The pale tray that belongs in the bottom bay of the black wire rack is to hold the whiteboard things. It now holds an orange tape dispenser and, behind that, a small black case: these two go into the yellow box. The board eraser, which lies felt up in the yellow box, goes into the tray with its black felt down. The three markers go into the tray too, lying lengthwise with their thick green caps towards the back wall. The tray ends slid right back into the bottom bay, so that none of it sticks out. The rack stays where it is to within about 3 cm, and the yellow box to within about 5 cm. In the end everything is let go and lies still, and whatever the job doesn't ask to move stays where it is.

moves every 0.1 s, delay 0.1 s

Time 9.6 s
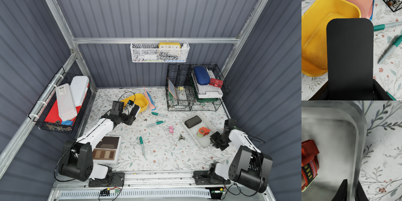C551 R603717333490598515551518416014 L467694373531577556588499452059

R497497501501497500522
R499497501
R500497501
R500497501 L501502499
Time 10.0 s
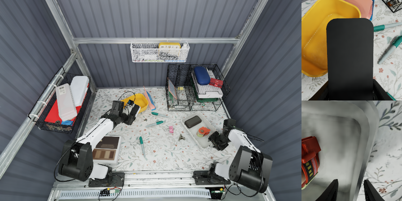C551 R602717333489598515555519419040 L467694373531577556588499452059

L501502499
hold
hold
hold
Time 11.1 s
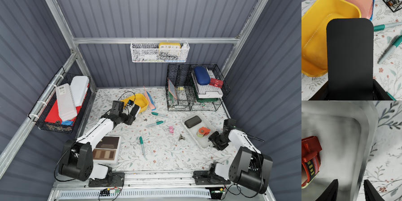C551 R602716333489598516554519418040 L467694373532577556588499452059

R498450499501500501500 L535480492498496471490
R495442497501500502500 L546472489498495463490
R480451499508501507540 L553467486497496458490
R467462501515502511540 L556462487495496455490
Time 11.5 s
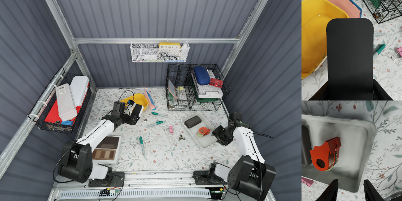C551 R603699337491597524555525420050 L476691370547570554587476456059

R453471508522502516530 L556462488492499454490
R448473517528502520511 L556462489489501454490
R446476525530500524505 L556463488486504455490
R448475532532498526500 L557465487484508456490
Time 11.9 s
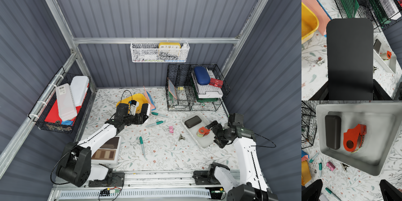C551 R589687338479586547550550430089 L493684366571551549569438463059

R448473537532495528500 L557471486480512459490
R448471540533492530500 L556473484478515462490
R448469541532487531500 L556473483477518465490
R448466541532484531500 L555471482477520468490
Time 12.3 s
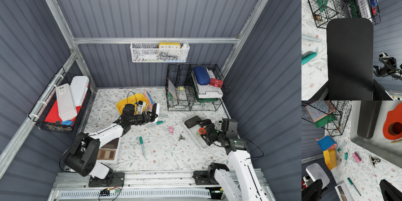C551 R573683345456561566536579450089 L511680363590530532538410477059

R448463540532480530500 L548468485481520472490
R448463537532477528500 L542465487484518475490
R454463532530477525500 L530467489489515480490
R457461526530478522500 L523472491492512484490
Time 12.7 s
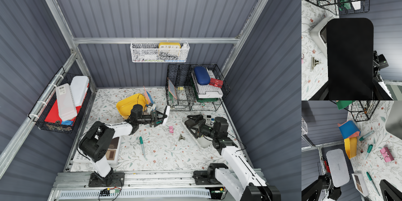C551 R558681356431533565517594470089 L526678358599512510513401497059

R465462518528481518500 L513478493497508489490
R472464511526484515500 L506482496500505493490
R484469503522490510500 L502486497502502495490
R492474498517494506500 L502488498503501496490
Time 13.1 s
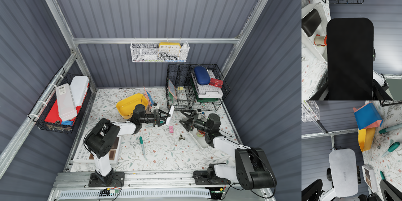C551 R548677363417511555504599485089 L530674357600504502504400504059

R497480496513497503500 L502490499503501497490
R498489496509498502500 L502492499503501498490
R499494497507499501500 L501493499503501498490
R499497498505499500500 L501496500
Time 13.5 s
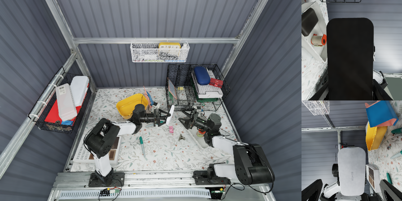C551 R546672363415503553500600495089 L530672357600502501502400503059

R500500498504500500500 L501497500
hold
hold
hold
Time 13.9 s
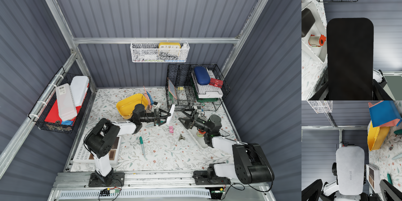C551 R546671363415501553500600498089 L531671356600500501500400501059

L500502501
L500502501
hold
hold
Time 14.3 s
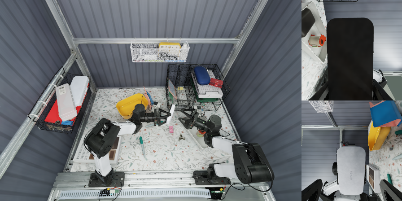C551 R546671363415500553500600500089 L531671357600500501500400501059

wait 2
R488501508
R476500515
R471498520
R475491525502503500500
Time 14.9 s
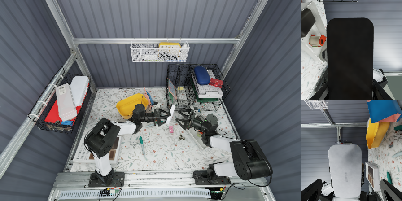C551 R540674363413503549501600496089 L531671357600500501500400501059

R483488524504505501500
R486489521504505501500
R493490516503505501500
R498490512503504501500
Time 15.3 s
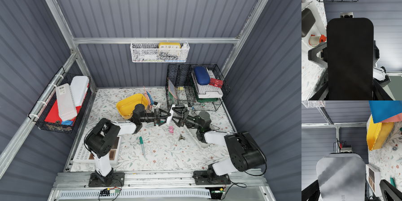C551 R533674368413503550501600496089 L531671357600500501500400501059

R502489510503503501500
R502490508503503501500
R502490507503502501460
R502490507503502501460
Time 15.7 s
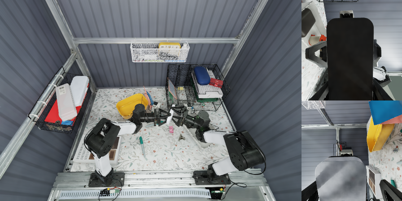C551 R533673369414503551501600497080 L531672357600501501501400502059

R501493506502502501460
R501497504500501500460 L499497499
R501497504500501500460 L499497499
R501497504500501500460 L499497499
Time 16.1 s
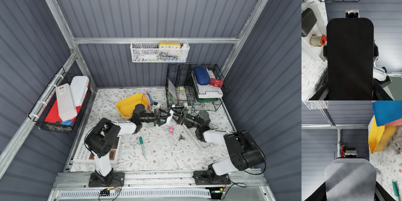C551 R533672370414501551501600499060 L531672357600501501501400502059

R501498502 L500498499
R501499502 L500499498
R501499502 L500499498
L500499498
L500499498
L500499498
L500499498
L500499498
L500499498
L500499498
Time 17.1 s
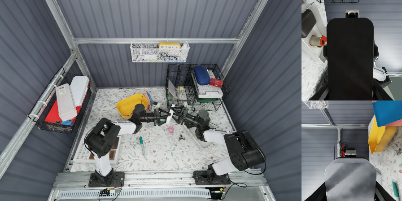C551 R533672370414502551501600499060 L531672357600501501501400502059

L500499498
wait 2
L500500499500500500524
R500500500 L500500500500500500524
R514500492 L500500500500500500522
R526502479501498498490 L499501503
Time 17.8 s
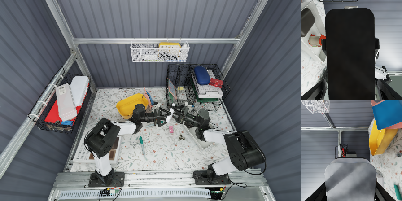C551 R533671371416501554500600498060 L531671356600500501500400501081

R543504468503504491490 L486502504
R549506461505510484490 L474503504
R549510459507515475490 L479504502503497503500
R550520463505519469490 L488505504508496505500
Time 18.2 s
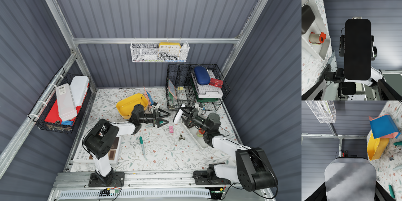C551 R549666366424502565506600503060 L528671355600500499500400501082

R554534468498523465490 L521511502516494512500
R557545470492524462490 L545519501522492518500
R558551470486523460490 L563525502528492524500
R559548470483521459490 L564531507532492527500
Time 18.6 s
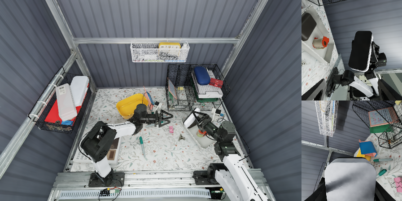C551 R567664357449514585536593506060 L535670352600507501507402482082

R558540468480517458490 L557544515532492531500
R557538466476514459490 L552558518530493536500
R555538464471509460490 L547565515530496538500
R553536462469506461490 L544563513530499539500
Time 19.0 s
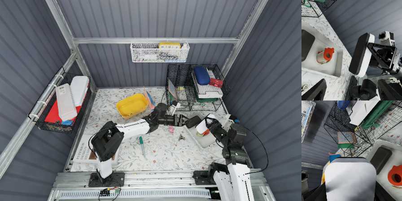C551 R589669349485540590567572479060 L558672350596526508526419448082

R553536462466502463490 L540563511531503539500
R552535462465499465490 L537563510530506539500
R548531465468496469490 L532565509530508539500
R541525468472494473490 L528566507529510539500
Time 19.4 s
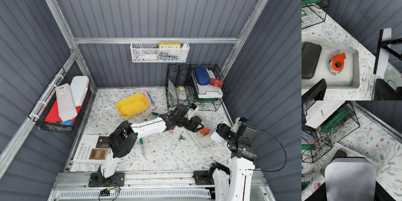C551 R610676339518566573580533451060 L576680350587548514540451423082

R529519476478492479490 L521564506525510537500
R520513483484491484490 L515561506522509534500
R508508492490491490490 L505555506516506529500
R501505497494491495490 L498550507512504525500
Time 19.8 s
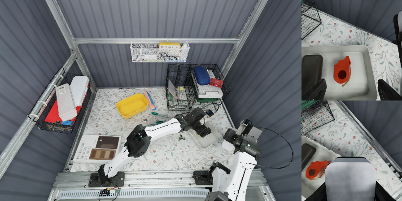C551 R622681332534575557584504445060 L589689349575563519537484408082

R495504500497492499490 L492543507507501520500
R494504501498493501490 L490537508503499515500
R493504501499494501490 L489533507500498512500
R493504501499494502490 L491530507499497509500
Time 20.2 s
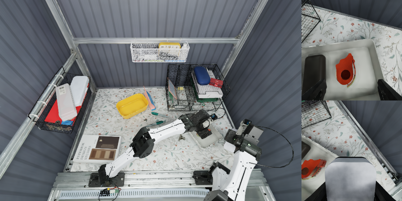C551 R623681331536576555585498447060 L589693349568570522533497406082

R493504501500495502490 L493529507499497508500
R494503501500496502490 L493529507499497507500
R494502502501497502490 L494526506499497506500
R496502501 L495517504499498504500
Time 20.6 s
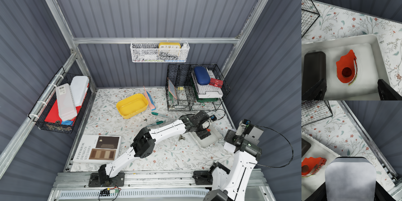C551 R622682331534576555587498450060 L588697350564573523534499406082

R497502501 L497507502
R499502500 L499502501
R499502500
R500503499
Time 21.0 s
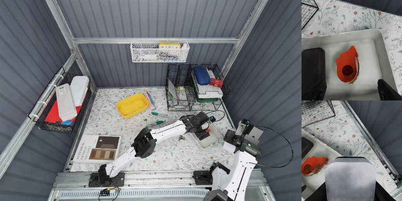C551 R621682331532576556588499452060 L588700350562575523535500406082

R500503499
R500502499
R501501500
hold
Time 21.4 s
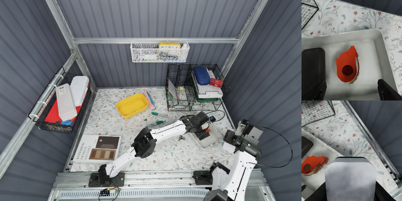C551 R621682331532577556588499452060 L588700350562575523535500406082

hold
L504511506
L507522513500501499500
L511533514
L512537514
L512528510501501497500
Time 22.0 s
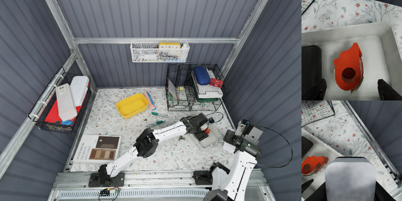C551 R621682331532577556587499452060 L588710352560577522536499407082

L514516507502502495500
L515505506503502494500
L512509505503502496500
L508508503502502498500
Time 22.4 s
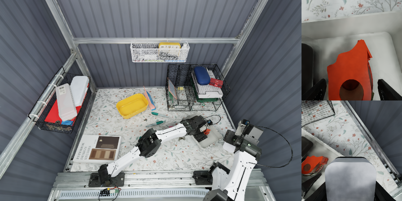C551 R621682331532577556587499452060 L591718354561576523536499407082

L504507501
L502506500
L501506500
L501506500
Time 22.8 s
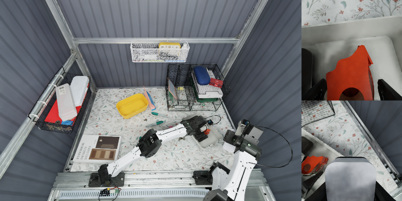C551 R621682331532577556587499452060 L593718355563574523535499407082

L500506500
L499506499
L498506499
L498506499500501502460
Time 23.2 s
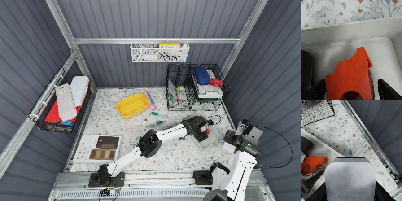C551 R621682331532576556587499452060 L593718355564574523535499406082

L498505499500501502460
L498505499500500502460
L497504500500499501460
L497504500499499501460
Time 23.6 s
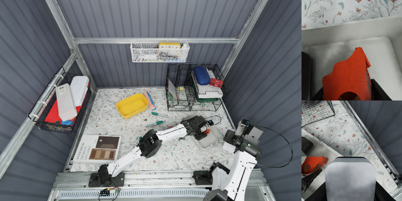C551 R621682331532576556587499452060 L593719354564574522533499406057

L498504499499499501460
L497504500
L497504500
L497504500
L498504500
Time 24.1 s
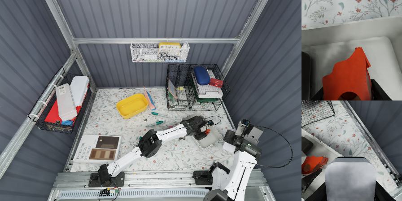C551 R621682331532576556587499452060 L594719354564573522533499406057

L498504500
L498504500
L498504499
L498504500
L498504500
L498504499
L498504499
L498504500
L498504500
L497485499500500500490
L496466499501500498490
L494443498503500494490
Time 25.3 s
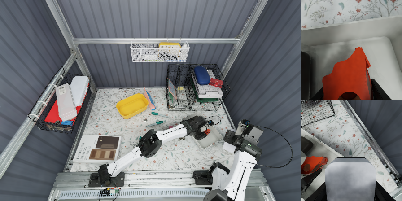C551 R621682331532576556587499452060 L593719354564573522533499406057

L492420497504500490490
L494399498507500486490
L501379501510500479490
L503373505512500476490
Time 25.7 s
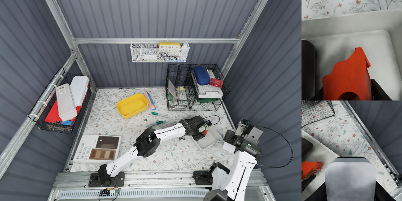C551 R621682331532576556587499452060 L587715352560577521534499406057

L502375505512500475490
L484389508511497478490
L464405509509495483490
L446414513508493487490
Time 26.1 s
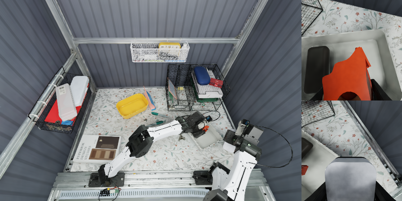C551 R621682331532576556587499452060 L581699350564573525535500406057

L440413518509491487490
L439414523509491486490
L439419525510491486490
L440428529509492487490
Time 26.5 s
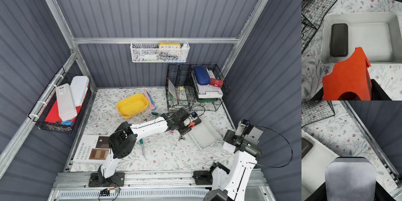C551 R621682331532576556587499452060 L559693353558576529544501410057

L439437531509493489490
L440445535508494490490
L440451536507495491490
L444455538507497491490
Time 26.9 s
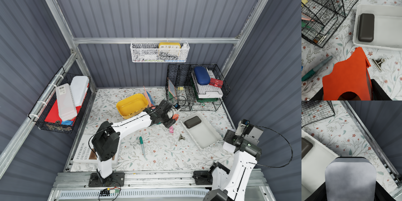C551 R621682331532576556587499452060 L535687363553576537555502417056

L446459539507498491490
L448461541508499491490
L450463542508499491490
L453464546509500491490
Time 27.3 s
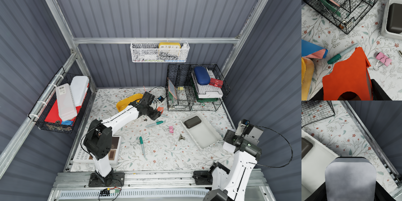C551 R621682331532576556587499452060 L509688379547579540565500424056

L455468549509500492490
L459472555510501493490
L462476560510501493490
L463478561510501493490
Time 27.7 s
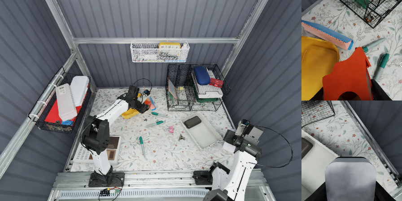C551 R621682331532576556587499452060 L491690391544579542571498430056

L463477562510501494490
L467478558511502494490
L472479553511502494490
L487488538511503494490
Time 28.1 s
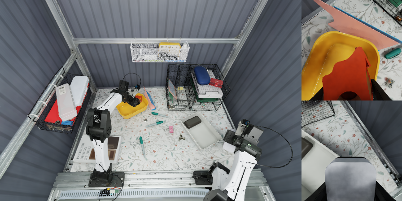C551 R621682331532576556587499452060 L472698411541580544576497435056

L500495527511505495490
L510500520512505495490
L514504519513506494490
L515506520513505494490
